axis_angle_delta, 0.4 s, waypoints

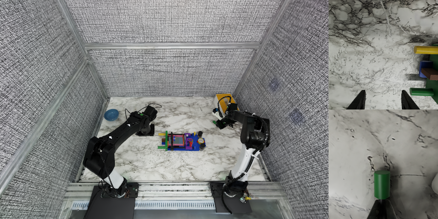R 435 -352 15, 33 19 -92, 51 -86 0, 7. L 299 165 130, 24 1 -97, 1 -100 -1, 43. Camera -138 52 897, 64 0 -77, 0 -100 -1

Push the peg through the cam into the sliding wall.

right position: 1.1 2.1 5.4; rotation: 0.65 -0.60 0.48 5.8; gripper: 0.1
left position: 5.0 -9.4 4.5; rotation: -0.93 -0.31 -0.18 22.1; gripper: 4.4
